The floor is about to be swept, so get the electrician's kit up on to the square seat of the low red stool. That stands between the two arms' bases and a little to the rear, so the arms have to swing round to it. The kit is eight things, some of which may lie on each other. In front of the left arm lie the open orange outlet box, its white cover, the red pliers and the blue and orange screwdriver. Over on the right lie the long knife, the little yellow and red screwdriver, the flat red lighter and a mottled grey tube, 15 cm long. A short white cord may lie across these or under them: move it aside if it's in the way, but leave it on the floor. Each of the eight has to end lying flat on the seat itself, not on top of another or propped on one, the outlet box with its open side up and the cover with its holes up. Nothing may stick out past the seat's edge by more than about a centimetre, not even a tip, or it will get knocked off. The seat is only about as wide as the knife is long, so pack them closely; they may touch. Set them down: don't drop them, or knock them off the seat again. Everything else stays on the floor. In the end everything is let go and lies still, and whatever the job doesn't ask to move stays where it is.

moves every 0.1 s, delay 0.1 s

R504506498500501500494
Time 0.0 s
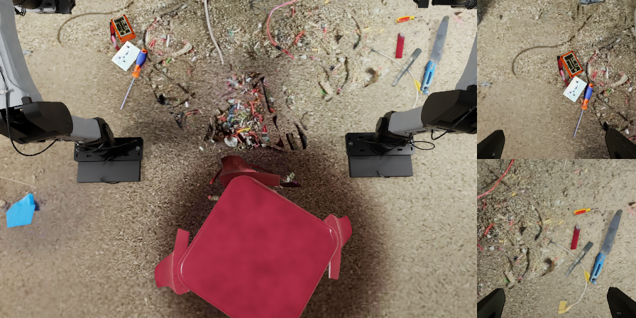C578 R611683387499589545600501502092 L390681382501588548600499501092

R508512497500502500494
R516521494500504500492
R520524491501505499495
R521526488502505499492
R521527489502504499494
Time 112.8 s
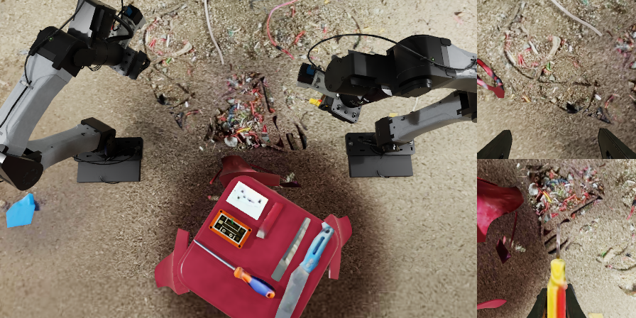C578 R543688322464592514528497596017 L431708363527587542584500445079

R490486466499484505490 L488514523500491500500
R493486473499487505490 L490512519499493500500
R491487471499486505490 L489514519499492500500
R488485464498483505490 L487514524501491499500
R490486470498486505490 L490512519500493500500
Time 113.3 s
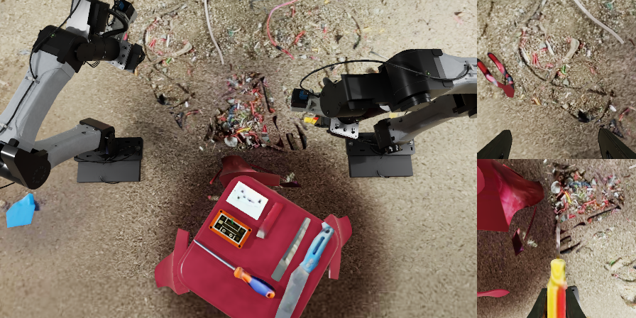C578 R539687311463592507510496599017 L426712370522586546590500456079

R489487468497484505490 L489514518499492500500
R488486463497481506490 L487515523500490500500
R490486468497484506490 L489513519499492500500
R490487466497483505490 L487515519498490500500
R489486462497481505490 L484515523500488500500
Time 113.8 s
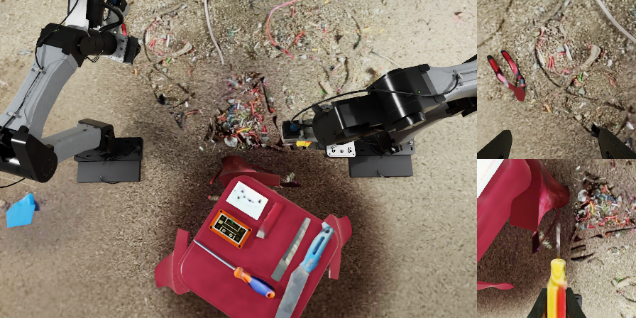C578 R535687299462593500490496599017 L421717377517586548594500465079

R491486468496484505490 L487513519500490500500
R491488466496483504490 L485516518499489500500
R490486461496480505490 L483516523500487500500
R491485467496484505490 L485514519499489500500
R492487464496482504490 L483517518498488500500
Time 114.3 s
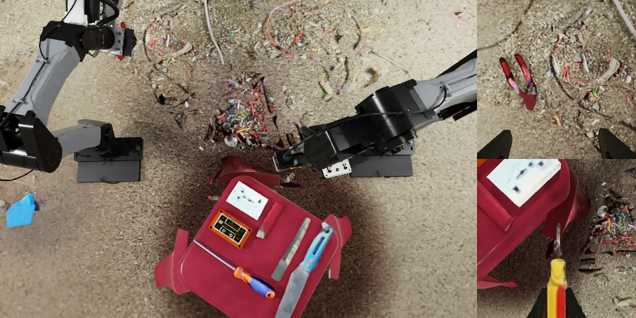C578 R530687287463592491470497595017 L416722384513585551597500476079

R490486460496480505490 L481517523500486500500
R493486467496483505490 L484515518500488501500
R493487464496482504490 L483518517498487501500
R491485460496480504490 L481518521500486501500
R490486451496476504490 L478523526500483500500
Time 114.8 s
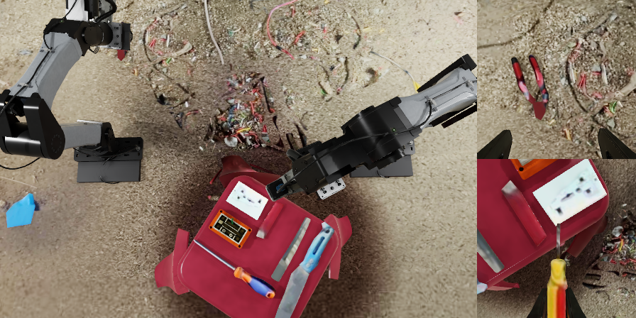C578 R526686276465592484451497587017 L411727391507585553599499488079

R491490450496474503490 L478527524499482500500
R493492453497474502490 L481529521499483500500
R495493458496476502490 L483528517499484501500
R497493465496479503490 L486524512498486501500
R499495471496482503490 L488520509499488501500
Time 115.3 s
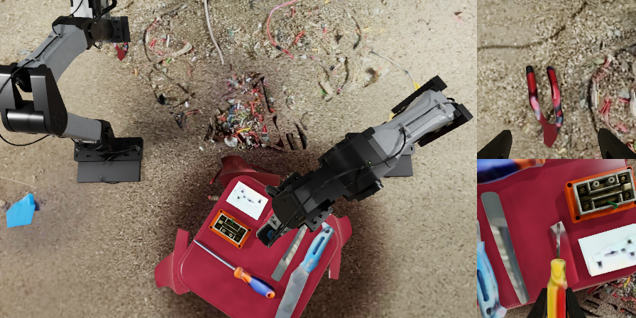C578 R520688259471592474429497570017 L405736399498584554600499504079

R500494475496485503490 L490516508499490501500
R500495478496487503490 L491515506499492501500
R500494480495489503490 L493513506499493501500
R501492482495491503490 L493511505500494501500
R502492483495492503490 L494511505500494501500
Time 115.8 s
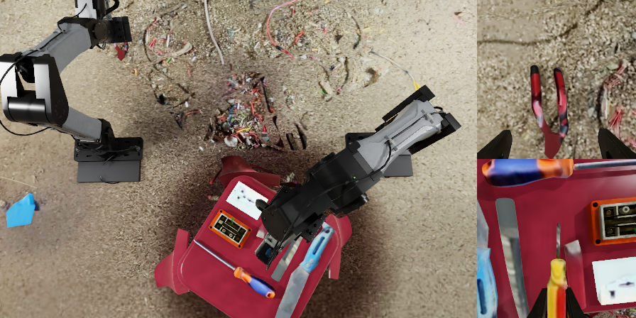C578 R518691254476593471420498560017 L404740401495584554599499511079

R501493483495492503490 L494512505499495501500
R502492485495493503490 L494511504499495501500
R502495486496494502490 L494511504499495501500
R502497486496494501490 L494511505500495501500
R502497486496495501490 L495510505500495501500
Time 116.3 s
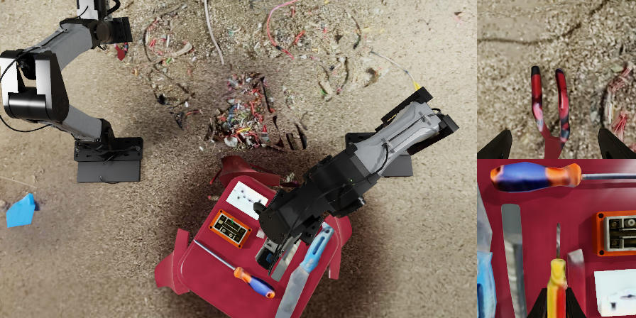C578 R517692252476592469417497555017 L403742402494584554599499513079

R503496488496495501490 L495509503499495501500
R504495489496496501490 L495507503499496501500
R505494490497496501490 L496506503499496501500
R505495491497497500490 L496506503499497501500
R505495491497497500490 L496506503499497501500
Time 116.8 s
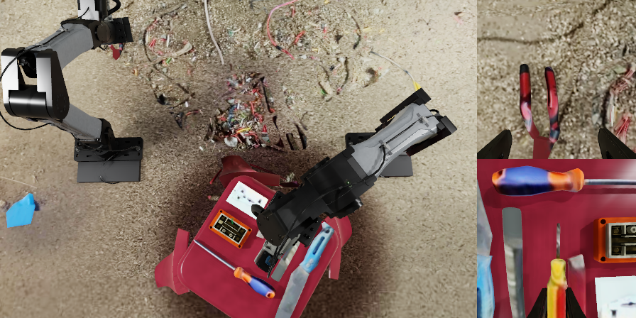C578 R517692251476592468416497554017 L403743402493584554599499514079

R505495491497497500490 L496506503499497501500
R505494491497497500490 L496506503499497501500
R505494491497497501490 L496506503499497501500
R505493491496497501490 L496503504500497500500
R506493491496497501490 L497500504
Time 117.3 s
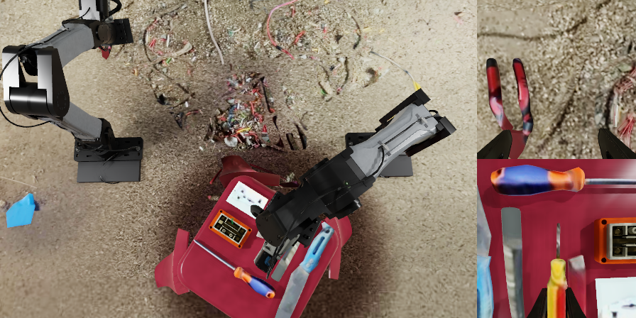C578 R517693251476592468416497554017 L402745402492585552599500515079

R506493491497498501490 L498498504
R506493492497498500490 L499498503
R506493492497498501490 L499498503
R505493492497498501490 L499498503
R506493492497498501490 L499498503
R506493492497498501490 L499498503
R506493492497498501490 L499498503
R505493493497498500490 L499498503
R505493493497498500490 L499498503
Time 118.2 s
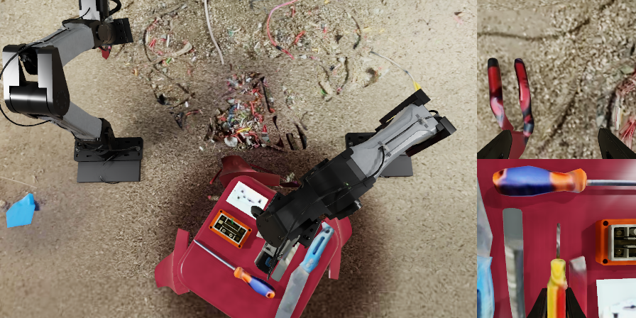C578 R517693250476592468415497553017 L402745402491585552599500517079

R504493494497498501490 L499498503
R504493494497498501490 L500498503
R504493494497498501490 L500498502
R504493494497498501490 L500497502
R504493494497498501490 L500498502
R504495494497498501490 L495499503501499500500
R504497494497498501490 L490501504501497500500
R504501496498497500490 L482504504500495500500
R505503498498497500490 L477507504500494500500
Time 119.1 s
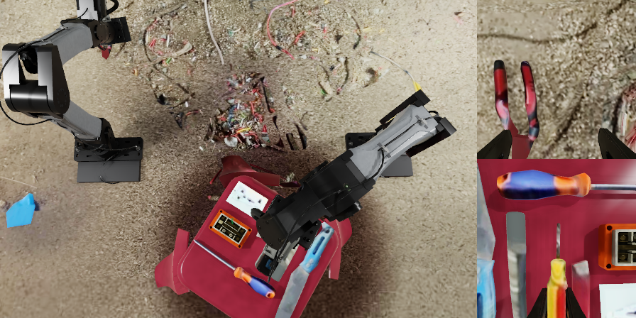C578 R517694249477591467415498552017 L399745403490585552598500520079

R504503498498497501490 L474507505500493500500
R505503499498498501490 L474508504500494500500
R505499500497498502490 L478511505500496500500
R506495500497499503490 L484512506500497500500
R506491501496499503490 L492511504
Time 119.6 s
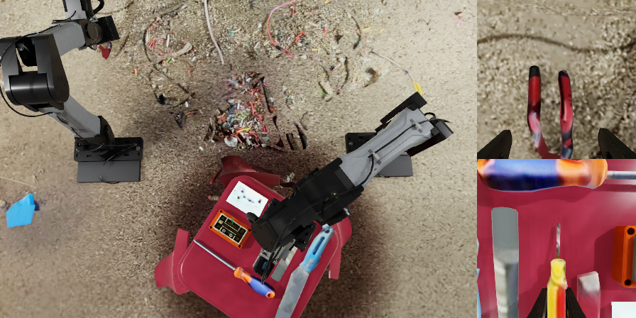C578 R516701248480592467414499551017 L388749405483584551595499532079

R506489501496499503490 L497510504
R505489500497499503490 L500509505
R505489500497499502490 L501509504
R505490500497499502490 L502510502499503500500
R505491500497499502490 L502508502499503500500
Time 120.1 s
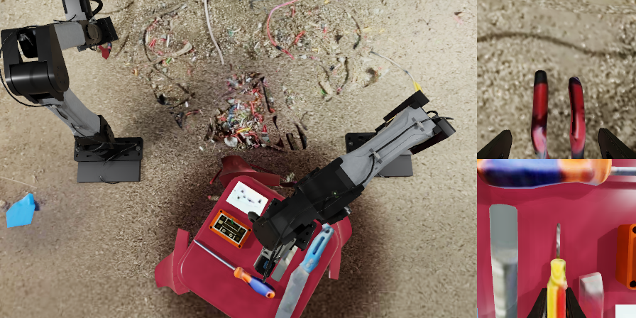C578 R517701248479592467414499551017 L385754407482584551594499534079

R505492500497499502490 L502509501499503500500
R505493500498499502490 L502509501499503500500
R505493500 L502508500499503500500
R505493500 L503507499499503500500
R504493500 L503504498499503500500
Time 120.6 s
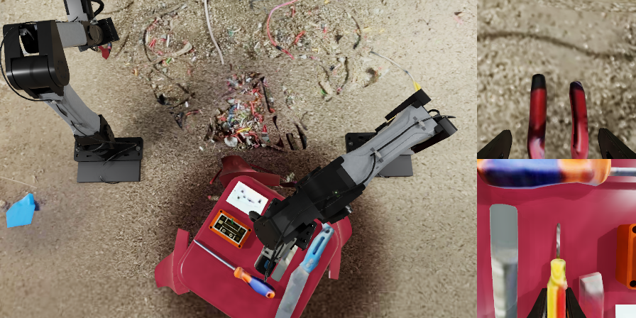C578 R517701248478591466414498551017 L385756408482584551594499534079

R505493500 L503504497498503500500
R505493500 L503504496498503500500
R505493500 L503504497498503500500
R504493500 L503504497498503500500
R505493500 L503504497498503500500
R504493500 L503503497498503500500
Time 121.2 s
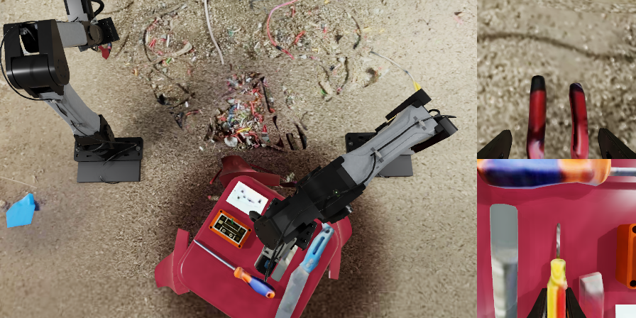C578 R517701248478591466414498551017 L385756408482584552594499534079

R504493500 L503503497498503500500
R504493500 L503503497499503500500
R504493500 L503503497499503500500
R504493500 L503503497499503500500
R504493500 L503503497
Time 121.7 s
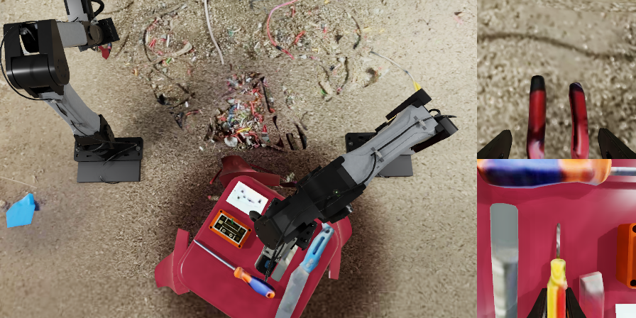C578 R517701248478591466414498551017 L385757408482584551594500533079

R503494500 L503503497
R502495500 L503503497
R502495499 L503503497
R502495499 L503503496
R502495499 L503503496
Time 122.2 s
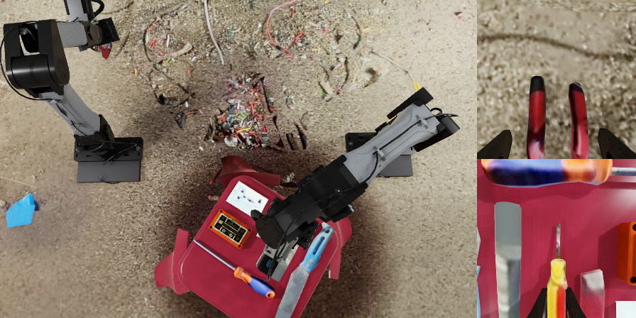C578 R517701248478591465414498550017 L385756408482584552595500533079

R501495500 L502503496
R501495500 L502503496
R501496500 L502503496
R501495500 L502503496
R501495500 L503503496
R501495500 L502502497
R501495500 L502501499
R501495500
R501495500
R501495500498500501514 L501500499499500499460
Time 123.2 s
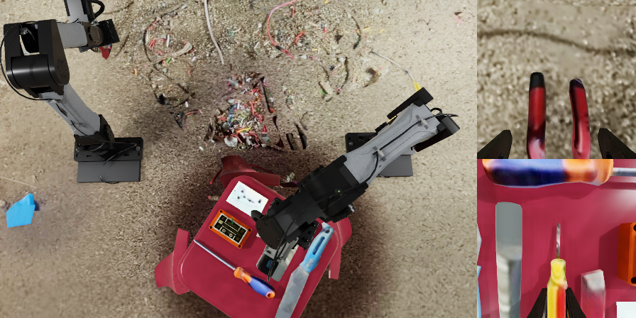C578 R518701248478591465414498550017 L385757407482584551595501532079

R501495500499500501510 L501500499499500499460
R501496500499500500507 L501500500500500500460
L500500500500500500460
L500500500500500500460
L501500500500500500460
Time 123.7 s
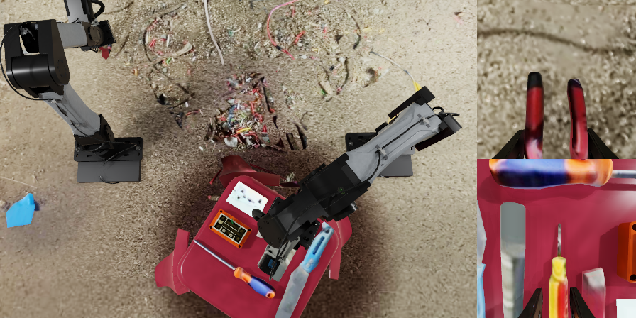C578 R518700248478591465413498550026 L386757408483584551595500531054

hold
R500494502 L501496499
R501488504 L501491499
R502475507 L501485499500501500490
R502466510 L501478500
R503462522498509503500 L505458499502505500490
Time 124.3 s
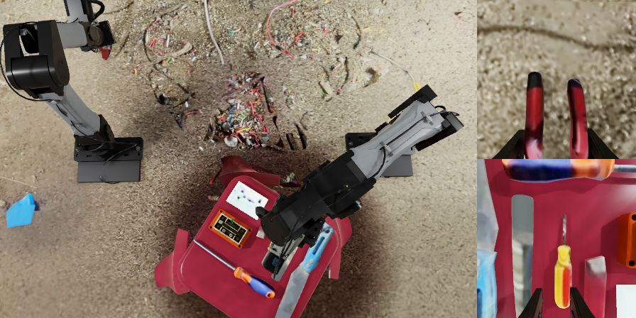C578 R520697250480592465413500550026 L386757407483585550595500531054

R504463534499517502500 L509439499504509501490
R503473544499522501500 L514432502509512501490
R499479547499525504500 L518431507514513501490
R500490549500525503500 L524442500511514501490
R500501548501525500500 L528451492508515500490
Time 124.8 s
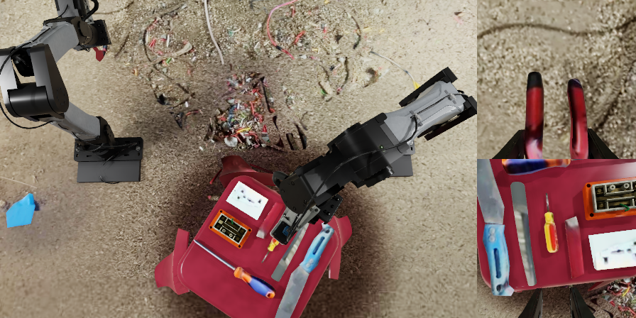C578 R525683263472590467423500563026 L389744398488587547597501522054

R497507547502525499510 L531454491508516500490
R497508547502525499510 L531455489509515500490
R498506547502525500515 L531457487508515500490
R499504548502524500511 L532459484507515500490
R499503548501524500516 L531460483507515499490
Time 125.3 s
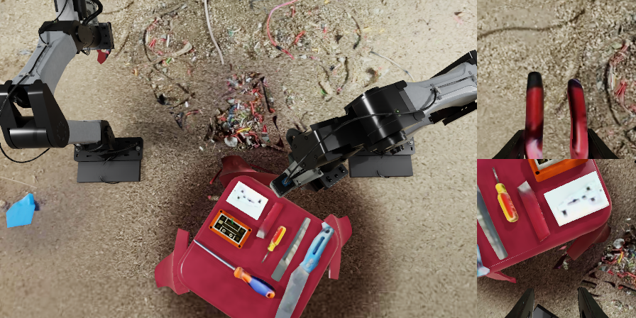C578 R527683281465590476443500582043 L399732390497587550600501505054

R499504548502524500511 L531459484507515499490
R501505548502524499515 L531457485508515499490
R501505548502523499510 L532455486509515499490
R502505549502523499515 L532453486510515498490
R504505549502523498511 L532453485509515498490
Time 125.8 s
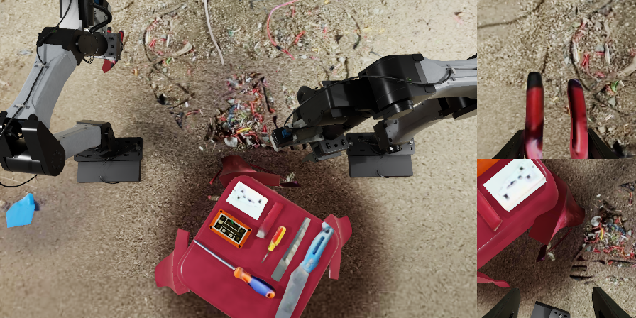C578 R528682299458590485467500595068 L410723379506587549599501487054

R505505549502523498515 L532455483509514497490
R505505549502523498511 L532456483508514497490
R506505549502523497510 L531457481508513497490
R507505548502523497506 L530457480508512497490
R507504548502522497500 L529458479508511496490
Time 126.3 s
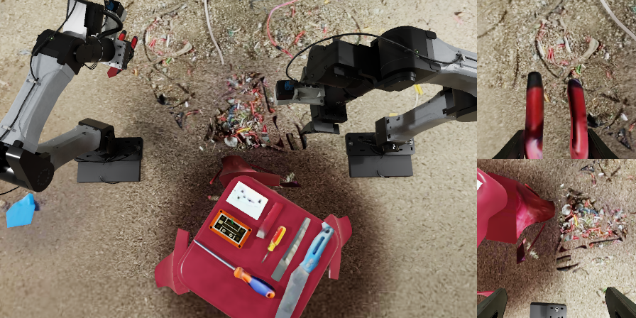C578 R530682317455589497494500600090 L422714369517586547594500466054

R507503548502522497500 L528458479508510496490
R507502546502521498500 L528459478507509496490
R505500543501520498500 L527460477507509496490
R505499540501518499500 L525461478507507495490
R502499530502514499500 L524462478506507495490
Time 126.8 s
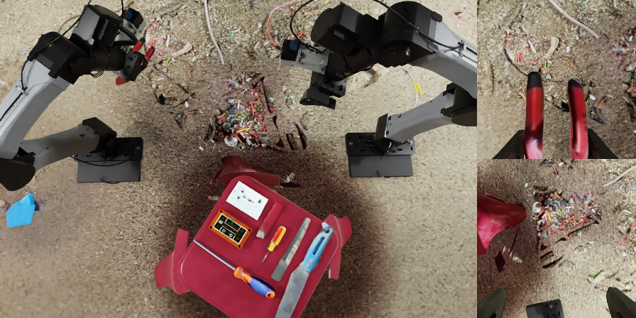C578 R533682334458590508520500598091 L434704358527586544584501446054

R499500520501510499500 L524463476506507494490
R497501515501508498500 L524465477505506494490
R497501513501507498500 L523468475504506495490
R497502511501506498500 L522468474504506495490
R498502511502505498500 L521469474504506495490
